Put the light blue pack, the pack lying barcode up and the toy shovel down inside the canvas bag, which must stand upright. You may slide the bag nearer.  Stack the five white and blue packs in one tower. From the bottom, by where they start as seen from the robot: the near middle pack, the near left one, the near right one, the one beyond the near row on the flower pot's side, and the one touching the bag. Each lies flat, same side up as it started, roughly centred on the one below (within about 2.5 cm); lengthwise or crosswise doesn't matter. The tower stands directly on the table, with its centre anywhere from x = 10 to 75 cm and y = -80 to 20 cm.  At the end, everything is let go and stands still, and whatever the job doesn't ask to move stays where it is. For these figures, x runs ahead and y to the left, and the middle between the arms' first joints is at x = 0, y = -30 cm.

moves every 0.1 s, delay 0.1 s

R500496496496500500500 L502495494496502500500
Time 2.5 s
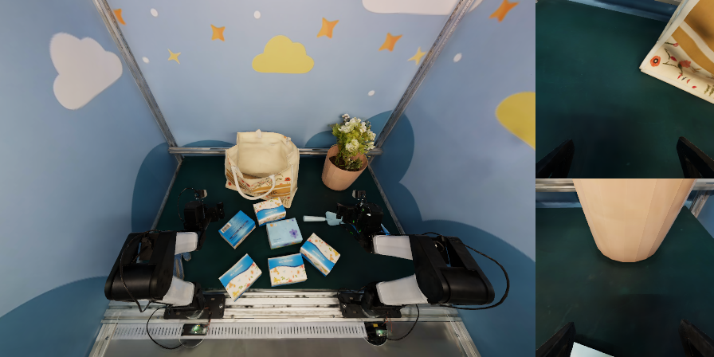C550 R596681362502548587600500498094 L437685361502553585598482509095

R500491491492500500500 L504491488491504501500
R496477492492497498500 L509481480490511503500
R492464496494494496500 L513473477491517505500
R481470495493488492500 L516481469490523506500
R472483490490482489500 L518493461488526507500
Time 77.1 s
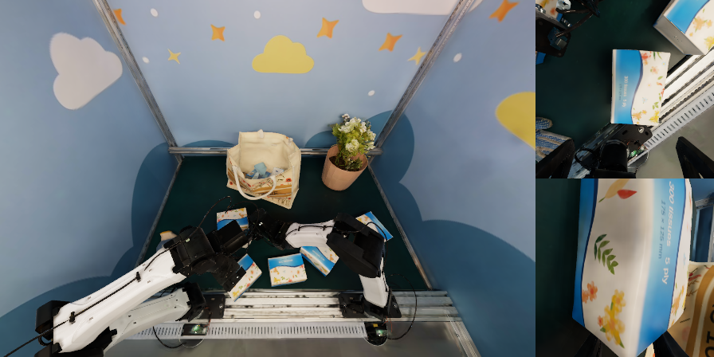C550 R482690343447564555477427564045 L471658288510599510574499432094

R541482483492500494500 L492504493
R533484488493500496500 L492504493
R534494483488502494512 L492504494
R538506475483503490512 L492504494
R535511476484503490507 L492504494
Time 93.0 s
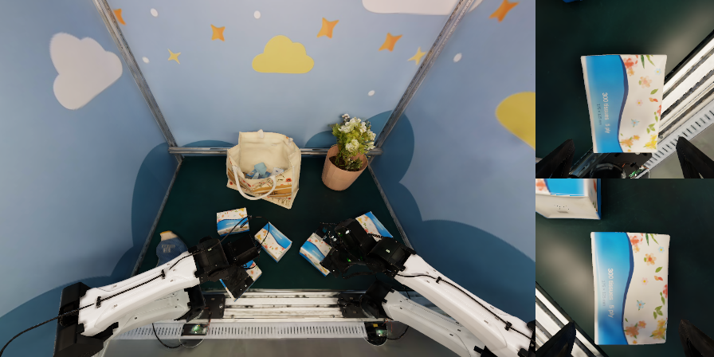C550 R559674304472592526567500575094 L477674286510599507568499427094

L509524508
L508522508
L507521508
L506514507
L505513507
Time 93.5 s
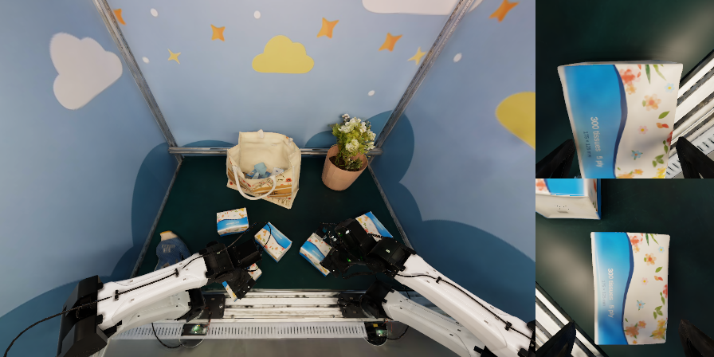C550 R559674304472592526567500575094 L478683286510599507568499427094

L505511507
L503513506
L502512504501500501500
L502510504
L501510504501500502500
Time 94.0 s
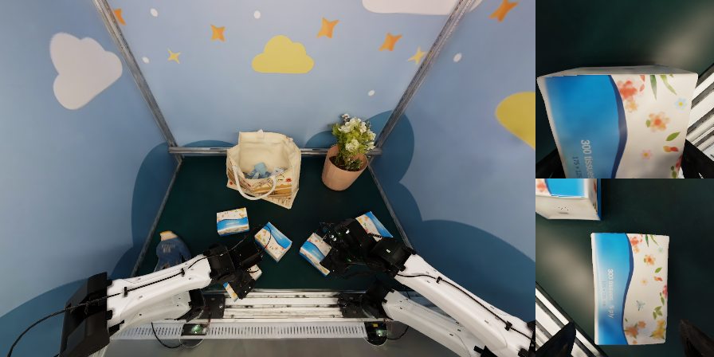C550 R559674304471592526567500575094 L478687287510599508568499427094

L500510504
L499509504
L499506504
L500503504
L500502504
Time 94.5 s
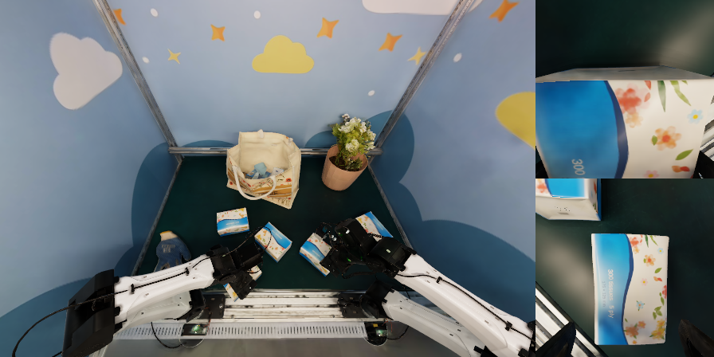C550 R559674304471592526567500575094 L478690287510599507568499427094

L499502504
L499502504
L499502504
L499502503
L499501502
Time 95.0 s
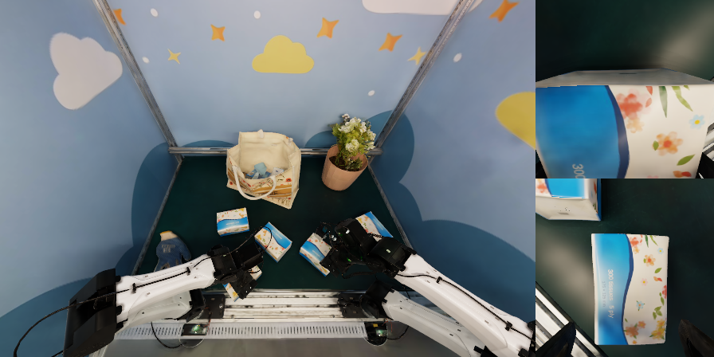C550 R559674304471592526567500575094 L479690287509599508568500427094

hold
hold
hold
hold
R498505507501503501500 L499500500499500501491
R495510513502505502500 L500500500499500500491
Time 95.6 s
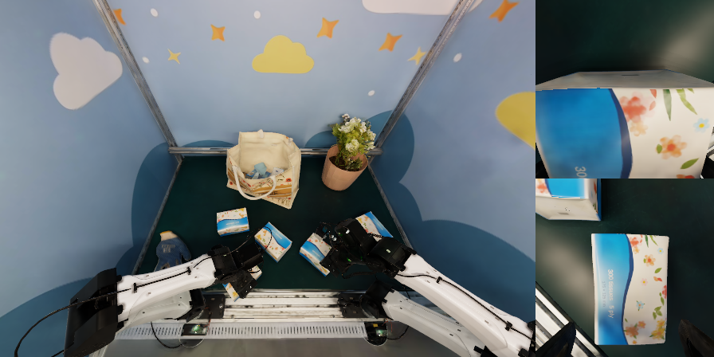C550 R558674305471592527567500574094 L478690288509599509568500427089

R494515513502505502500 L500500500499500500482
R494520510501503501500 L500499499499500500482
R496522506 L500499499499500500482
R496521506 L500499499499500500482
R496520507 L495489497498500503491
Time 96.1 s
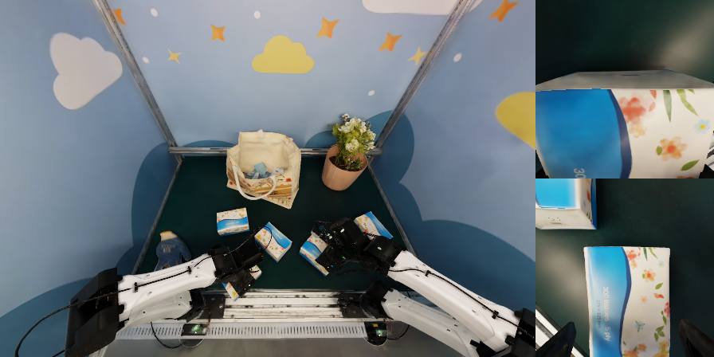C550 R556679308470591528568500573094 L478690288509599508568500427081

R496522507 L490478494497500505491
R496522506 L493463496498500504491
R496522506 L496454499
R497517505 L498460500
R498517503 L501463504501499501490
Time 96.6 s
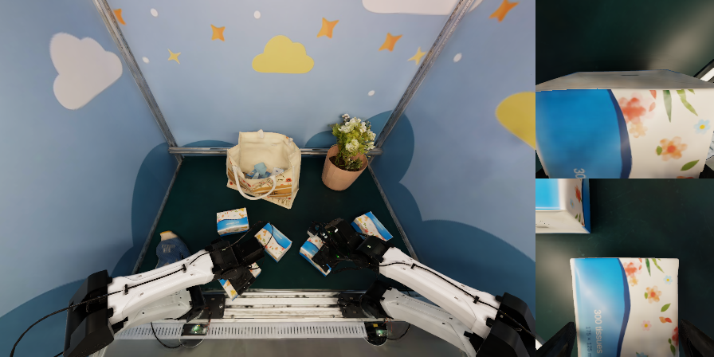C550 R554684310470591528569500573094 L478679288507600507568501427081

R499517501 L504464507
R500520500499501499500 L510459513502499501490
R501517499 L508469511
R502513498 L512475514
R503510496 L514479517501499502490
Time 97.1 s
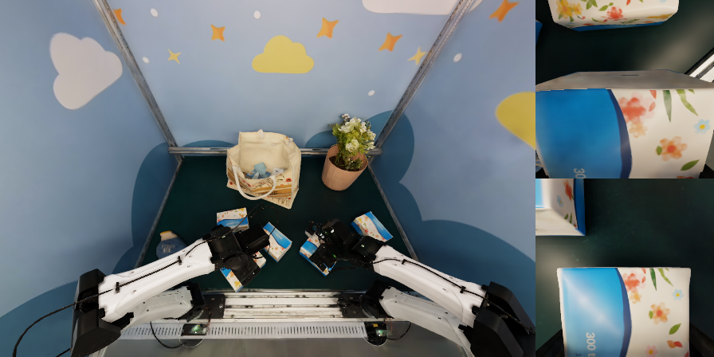C550 R553687311470591528569500573094 L482667292507599508569501428081

R504510495499501498500 L523475524
R504510494 L521478522502499498490
R504509495 L521483523
R505509495 L522489525
R505509495 L529491530501500499490
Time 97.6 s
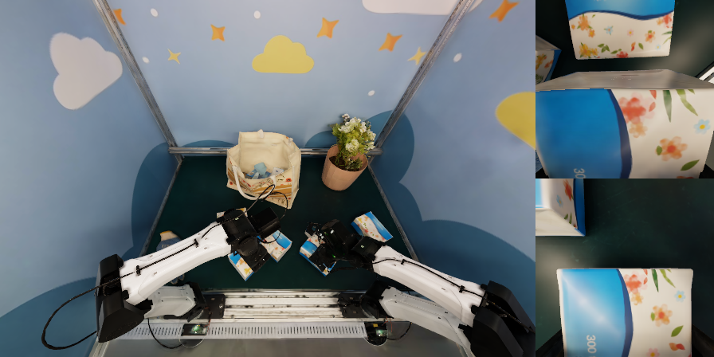C550 R553688311471591528569500573094 L490661302505600508571502429081

R505509495 L524493523
R504508496 L524494524501500497490
R501504498 L526494527501500496490
L532496533501500496490
L525497524501500496490
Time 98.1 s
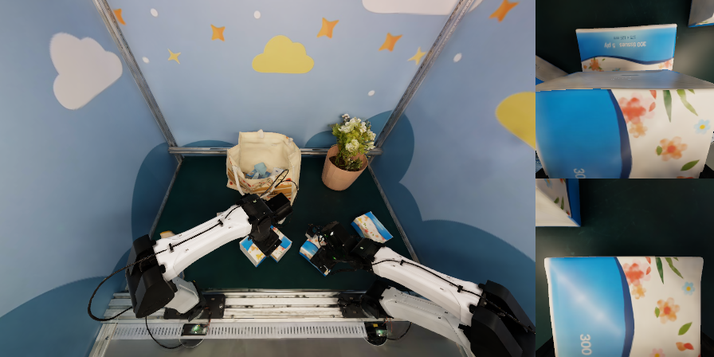C550 R554690310472592527569500572094 L500661313504600508572503430081

L525502522501500496490
L525504522501500495490
L524503521501500495490
L519510515501500495490
L514512507502501495490
